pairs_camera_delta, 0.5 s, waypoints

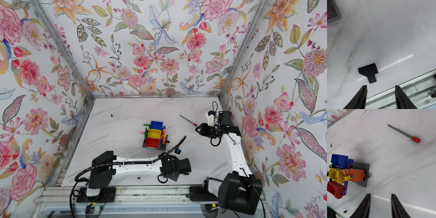R 213 126 819, -44 9 89, 86 31 39, 31. L 40 348 774, 10 43 90, 90 35 -27, 43. Camera 901, 0 -64 -77

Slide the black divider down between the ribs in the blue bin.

R: position x=+0 y=+0 z=+0 | L: position x=-27 y=+31 z=-4 rotation rx=+17.6 ry=-6.3 rz=-15.9 grip=+1
